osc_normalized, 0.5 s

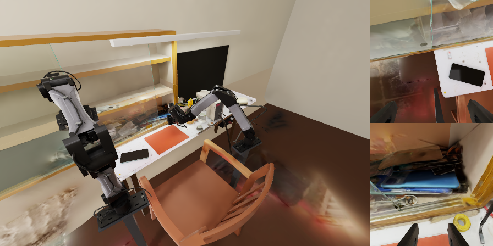R 440 -47 78, 90 2 -43, 0 -100 -6, 39. L 273 444 307, 48 0 -88, 0 -100 0, 90. Camera -402 326 689, 70 -42 -58, -51 -86 0

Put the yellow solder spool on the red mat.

[0.057, -0.096, -0.039, 0.003, -0.003, -0.095, 0.18, 0.000, 0.000, 0.000, 0.000, 0.000, 0.000, -0.96]
